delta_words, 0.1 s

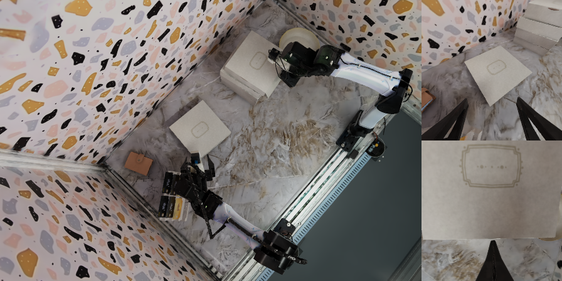R 288 985 425, -25 94 21, 57 -3 82, 0. L -53 1029 93, -9 55 83, 99 -2 12, 80. Camera 1164, 0 99 16, 100 0 0

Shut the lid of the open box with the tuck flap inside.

R right 10 down 19 near 2 tipnear 2 cw 1 tipright 3 L right 0 open 1
